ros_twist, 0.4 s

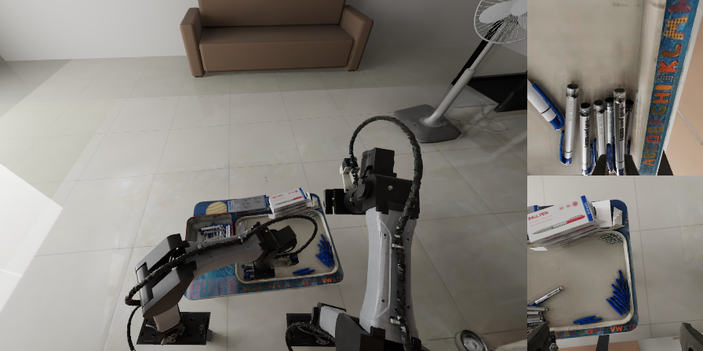R 275 -274 312, 48 0 -88, 1 -100 0, 93. L 163 -46 56, -1 1 -100, -99 -12 1, 14. Camera -53 -47 824, 64 0 -76, 1 -100 1

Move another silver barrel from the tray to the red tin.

right_twist: {linear: {x: 0.000, y: 0.000, z: 0.000}, angular: {x: 0.00, y: 0.00, z: 0.00}}
right_gripper: {position: 0.093}
left_twist: {linear: {x: -0.001, y: -0.002, z: -0.005}, angular: {x: 0.00, y: 0.00, z: 0.00}}
left_gripper: {position: 0.013}
